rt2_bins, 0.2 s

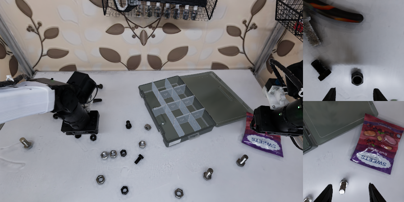R 296 -345 142, 40 -6 -91, -14 -99 0, 49. L 354 190 53, 23 1 -97, 3 -100 0, 49. Camera 10 -13 571, 68 -2 -74, -3 -100 0

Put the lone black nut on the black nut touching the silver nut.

0 128 128 128 128 128 128 121 128 128 128 128 128 128 120
